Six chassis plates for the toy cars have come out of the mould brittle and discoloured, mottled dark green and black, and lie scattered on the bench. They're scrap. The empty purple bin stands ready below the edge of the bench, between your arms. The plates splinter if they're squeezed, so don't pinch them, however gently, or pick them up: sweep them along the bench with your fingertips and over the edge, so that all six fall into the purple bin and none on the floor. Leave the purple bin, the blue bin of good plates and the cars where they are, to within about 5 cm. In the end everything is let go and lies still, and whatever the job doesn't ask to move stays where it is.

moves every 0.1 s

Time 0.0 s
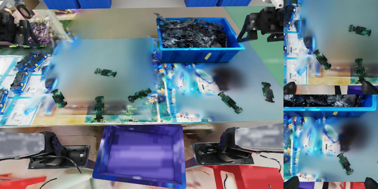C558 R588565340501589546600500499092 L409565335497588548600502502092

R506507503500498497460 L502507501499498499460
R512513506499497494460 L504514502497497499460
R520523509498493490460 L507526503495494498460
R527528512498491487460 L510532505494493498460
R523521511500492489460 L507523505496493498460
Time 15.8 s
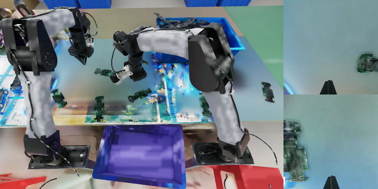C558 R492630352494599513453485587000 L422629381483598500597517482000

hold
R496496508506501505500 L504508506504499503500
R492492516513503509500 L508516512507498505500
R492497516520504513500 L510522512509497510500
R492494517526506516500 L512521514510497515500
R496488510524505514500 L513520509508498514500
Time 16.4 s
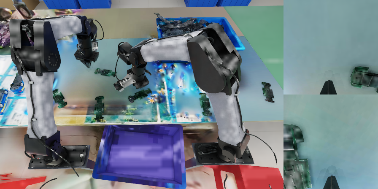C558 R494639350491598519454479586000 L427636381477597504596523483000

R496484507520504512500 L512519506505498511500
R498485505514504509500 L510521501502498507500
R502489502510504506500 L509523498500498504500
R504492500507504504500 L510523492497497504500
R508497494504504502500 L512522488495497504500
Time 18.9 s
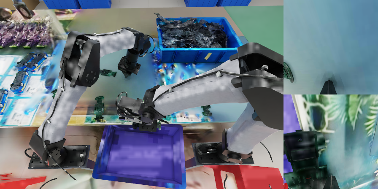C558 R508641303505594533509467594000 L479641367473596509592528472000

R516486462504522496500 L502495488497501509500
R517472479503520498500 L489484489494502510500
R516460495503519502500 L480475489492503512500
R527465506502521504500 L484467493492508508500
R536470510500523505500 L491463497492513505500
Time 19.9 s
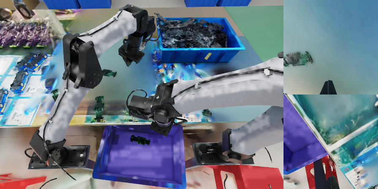C558 R525632298517596523548471583000 L484619369478597514581526448000

R544493513500524503500 L505482510498525497500
R542494515500523503500 L504480507498526497500
R541495519500523502500 L502484503497527499500
R540496520500522502500 L503483504498528498500
R541497522501521502500 L503487504498528499500
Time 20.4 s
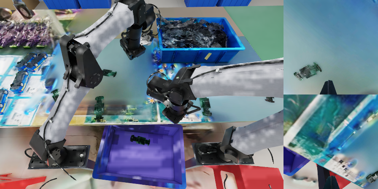C558 R539631307520597515571475565000 L487613372488597519562523425000

R543497523501520503500 L505487506500528498500
R531496515502513502500 L504486507501520497500
R530496515503512503500 L506488509502519497500
R532497515503512503500 L508488512504520496500
R531497514503512503500 L507492511503517497500
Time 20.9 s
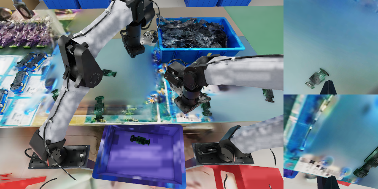C558 R552630314521597508585477547000 L489611373494598520541521411000

R535497515504513503500 L509496514504518497500
R536497513504513503500 L512494519506519495500
R533497511504511502500 L513495520507517495500
R536497510505513502500 L514498521508519495500
R538497508505514502500 L514501520508520495500
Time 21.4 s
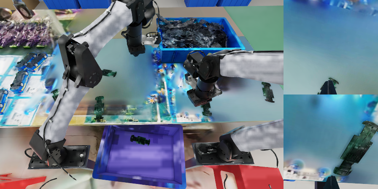C558 R565630319520598503593480530000 L493614376500597523521523405000

R534497506505512502500 L512499517507517496500
R537497507505514501500 L513491518509519494500
R538497507505515501500 L513486518511521493500
R530497506505512501500 L509488513509517494500
R532497508505513501500 L510489515510518494500
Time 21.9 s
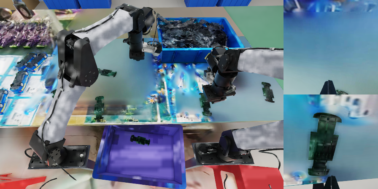C558 R580630320519598499598482509000 L495620378505597524499524403000

R530497509505512500500 L512489517511518494500
R529496510505512500500 L511490516510517494500
R527496512505512499500 L509491514509515495500
R522496513505510499500 L508491512508513495500
R520496513505509499500 L506490510508511495500
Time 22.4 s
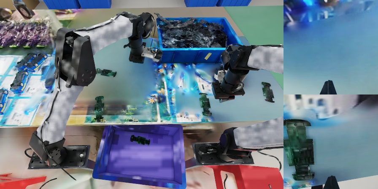C558 R589630322517599497598483494000 L497626379509596525482527405000

R518496512505507499500 L505487510507509495500
R514496510504505499500 L505483510507506495500
R511497509504504498500 L504482510506504495500
R511497508504504498500 L502485508505503495500
R512497507504504498500 L501487506504503496500
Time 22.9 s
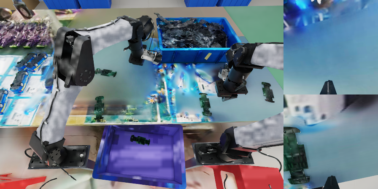C558 R592630323516599496598484489000 L497629379511596526475528407000

R513496508505505498500 L500488505504503496500
R512496508505504498500 L501486506504503496500
R510496508504503498500 L501484507504502496500
R508497507504502498500 L503481508504501495500
R506497507504502498500 L502480508504500495500
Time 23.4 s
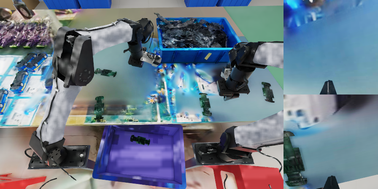C558 R594630324516599496598484486000 L497631378511596525473527408000

R506497506504502498500 L502480508504500495500
R506497506504502498500 L502480508504500495500
R506497506504502498500 L502480508504500495500
R506497506504502498500 L502480508504500495500
R506497506504502498500 L502480508504500495500
R506497505504502498500 L502481508504500496500
R504497504503501498500 L503486506504500497500
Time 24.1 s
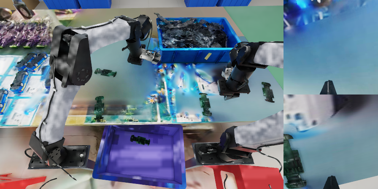C558 R595630325516599497597484484000 L496627379513595527474529408000

R503497503 L503492504503501498500
R501497502 L503497502
R501497501 L502499501
R502497501
R501497501
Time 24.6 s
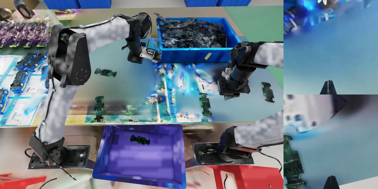C558 R595630325516599497597483484000 L497626380515595529474532409000

R501497501
R501497501
R501497501
R502497501
R501497501
R501497501
R501497501
R502504500501501495500 L496500497499494500500
R503510498501502490500 L490500494497488499500
R500517496500501485500 L483501490496481498500
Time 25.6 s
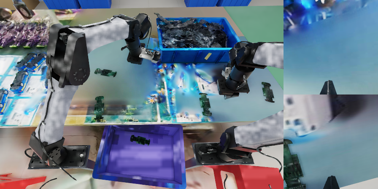C558 R595631326520598499597480484000 L496626378514595527478530407000

R495524493498500482500 L477500489496475498500
R490525492497500485500 L473500488496473498500
R489525492496500488500 L472500490497473499500
R488524491496502493500 L472502490497474500500
R486522490496502496500 L472503490497474500500
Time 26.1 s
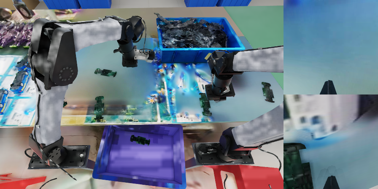C558 R588638326531595499595470489000 L487626371510597523504523403000

R485517488495503497500 L472504489497474501500
R484511487494504497500 L471503488497474501500
R483507490495502498500 L471502488498474502500
R482503493496500498500 L471502488498474502500
R478501494496496498500 L471502488498474503500
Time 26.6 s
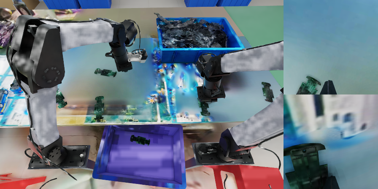C558 R580641326531595499595469491000 L478627364506598519530516406000

R475501492495493498500 L470503488498474503500
R471503489494490497500 L469504486498474503500
R469503487493489497500 L468504485498474504500
R466503487494487497500 L469504485498474504500
R465503486494486497500 L469503485498474505500
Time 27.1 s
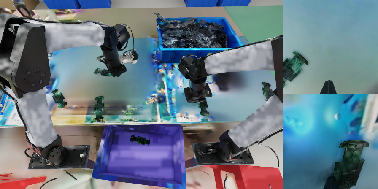C558 R565640327531595505595469509000 L469627356502599515555512417000

R464503483494485497500 L468504483498474505500
R465503482494485497500 L468504482497474506500
R466504479494485497500 L467504480497474506500
R467504478495485496500 L467504479497474507500
R468504476495485496500 L466505477496474507500
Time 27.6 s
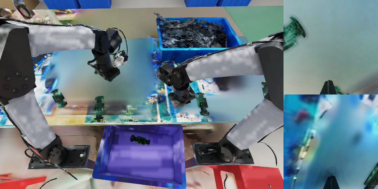C558 R547640323529595513589469532000 L461627349498599512575510435000

R469504475495485495500 L466504478496474507500
R471504473495486495500 L466504477496475508500
R472504471495486495500 L465504475496475508500
R476504467495487495500 L466504473495475509500
R479504465495488494500 L465504472495475509500
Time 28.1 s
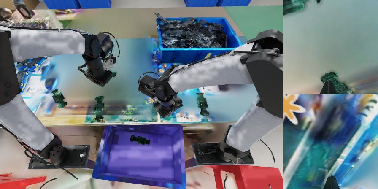C558 R531640315524595519579469553000 L453628341495599509590509458000

R483503462495493493500 L465504472495475510500
R487503460495497492500 L464504471495475510500
R490503457496505492500 L464503471495475510500
R493503456497510492500 L465503471494475510500
R500499459498513488500 L465503470494475511500
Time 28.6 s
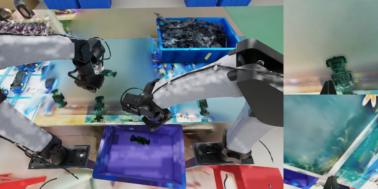C558 R519640301524595519576469557000 L444628333491600504598509484000

R506494463499513484500 L465503469494475511500
R510481479499509487500 L467503470494477511500
R512469492499505491500 L469502473494480511500
R514464500499502494500 L472502476495483510500
R523471512498504498500 L474502477494485510500
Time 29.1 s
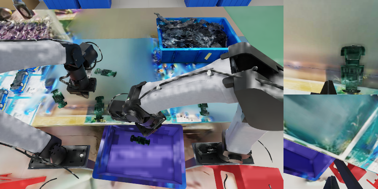C558 R515634296528594517578467553000 L438629326489599500599511506000

R533479523498506502500 L474502477494486510500
R536488523497506501500 L477501481494489510500
R541496520496505499500 L479502481494491510500
R539502518495503498500 L480502482494493510500
R541503519494503498500 L480502482494494509500
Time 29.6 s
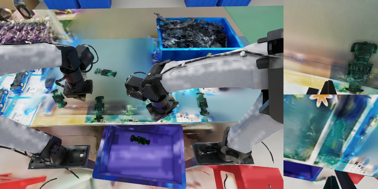C558 R526629308527596512585471543000 L435629323488599499598512516000

R531501513496502499500 L481501484494495509500
R530500512496501500500 L483501486494496509500
R532501513496501500500 L485501488494497509500
R539501516495503500500 L485501488494498509500
R532501511496502500500 L485501488494498509500
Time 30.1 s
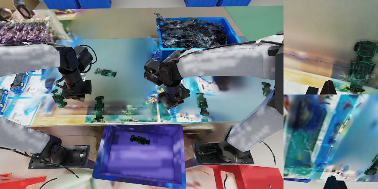C558 R538629318526596507590473535000 L434629322488599499598512518000

R531501509497500500500 L485501488494498509500
R533501509497500501500 L485501488494498509500
R539501512496502501500 L485501488494498509500
R532500508497502501500 L485501488494498509500
R530501507497500501500 L487501489494498508500
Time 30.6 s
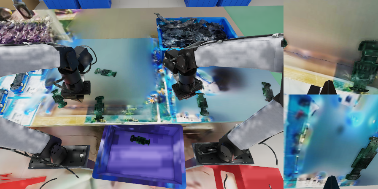C558 R551629325525597504592475529000 L432628321484599497597516519000

R532501506497500501500 L491502491495499506500
R539501510497502502500 L494502494496499504500
R531501506498502501500 L496503496497499502500
R529501505498500501500 L497503497497500502500
R530501505498500501500 L498503497497500502500
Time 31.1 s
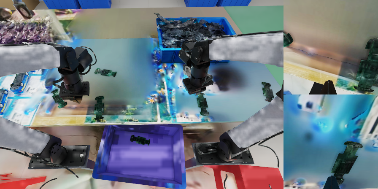C558 R563629331523597501594477524000 L431628320481598495596519519000

R537501509498502502500 L498503497497500502500
R530500506498502501500 L498503497497500501500
R528500506498501502500 L499503497
R529500508498500502500 L499503497
R536500512499502502500 L499503497
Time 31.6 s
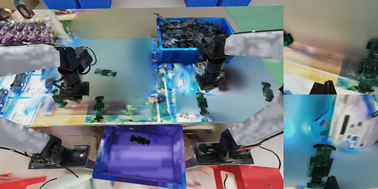C558 R577628335521598499596479516000 L431628320481598495596519519000

R528501509 L499503497
R527504508498501502500 L499503497
R530506507497501502500 L499503498
R538506509497503503500 L499503498
R529505507497502502500 L499502499
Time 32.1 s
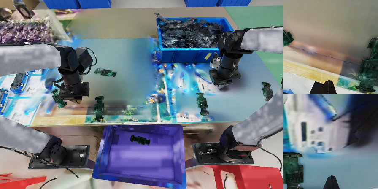C558 R592628339520598498598480508000 L431629319481598494596520519000

R527505506497501502500
R529505505497501502500
R537505505497503503500
R529506501497502502500
R527506500497501503500
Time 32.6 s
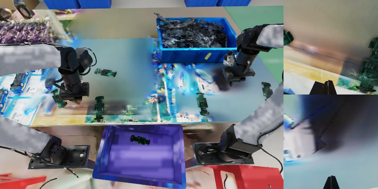C558 R606627342519598496598481501000 L431629319480598493596521519000

R529506499496501503500
R536506501496503504500
R541507498496504504500
R539508495495504504500
R535508494495503505500
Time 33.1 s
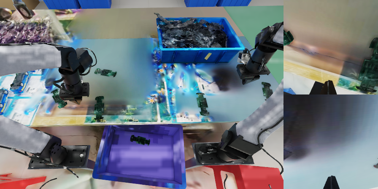C558 R623627344519598496598481493000 L430629319480598493596521519000

R535508493495503505500
R536508492495503506500
R535508491495503506500
R535509490496503506500
R534510489496504506500
